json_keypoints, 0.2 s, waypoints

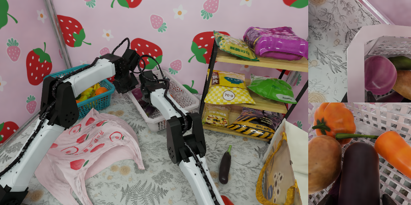R 600 11 37, 71 3 -70, -26 -92 -30, 59. L 584 148 95, 53 14 -83, 60 -76 26, 18. Camera -106 -143 615, 75 18 -63, 23 -97 0
{"right": {"points": [514.1, 7.4, 120.8, 610.3, 46.7, 48.9, 589.5, -25.6, 24.9]}, "left": {"points": [520.0, 131.5, 194.8, 595.2, 134.1, 99.5, 572.6, 162.6, 89.8]}}

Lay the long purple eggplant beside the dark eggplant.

{"right": {"points": [511.5, 5.4, 117.4, 604.3, 45.1, 41.3, 583.6, -28.3, 19.2]}, "left": {"points": [520.3, 131.3, 194.9, 594.0, 135.6, 98.9, 574.2, 160.6, 90.5]}}
